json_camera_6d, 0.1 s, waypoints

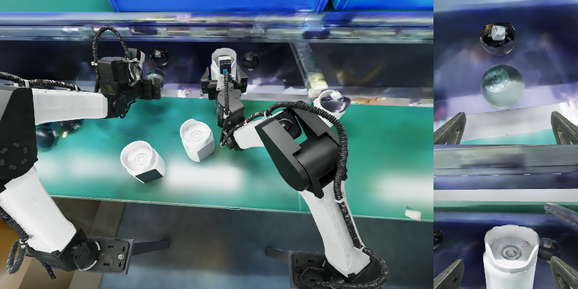R 20 -238 641, -5 -94 35, 100 -6 -1, 93. L -240 -220 704, 17 -50 85, 98 16 -11, 93. Camera 601, -3 -42 -91
{"right": {"position": [0.020, -0.238, 0.641], "rotation": [-0.026, -0.349, -0.937, 0.998, -0.059, -0.005], "gripper": 0.093}, "left": {"position": [-0.240, -0.220, 0.704], "rotation": [0.080, -0.852, -0.517, 0.982, 0.157, -0.108], "gripper": 0.093}}

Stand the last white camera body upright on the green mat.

{"right": {"position": [0.022, -0.275, 0.673], "rotation": [-0.039, -0.375, -0.926, 0.997, -0.069, -0.014], "gripper": 0.094}, "left": {"position": [-0.239, -0.251, 0.755], "rotation": [0.076, -0.862, -0.501, 0.984, 0.147, -0.103], "gripper": 0.094}}
